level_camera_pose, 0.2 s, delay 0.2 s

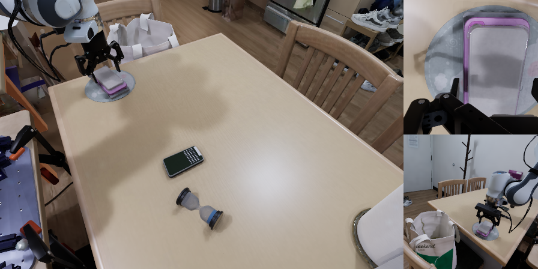R -334 498 664, 0 100 0, 73 0 68, 86. Camera 533, 0 78 63, 100 1 0
R416625416500600500573500568086

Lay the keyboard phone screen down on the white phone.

R416625416499600499574501568088
